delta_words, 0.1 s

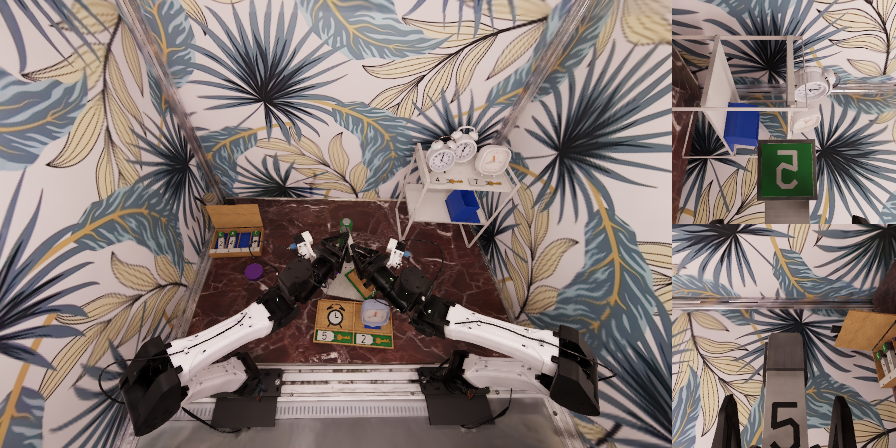R 65 572 361, -63 0 77, -1 100 0, 20. L 37 572 385, 61 0 80, -1 -100 0, 56. Camera 887, 2 79 62, 100 -3 0

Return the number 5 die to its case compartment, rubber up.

R tipaway 0 close 14 L right 6 up 1 away 6 cw 1 tipright 1 open 1
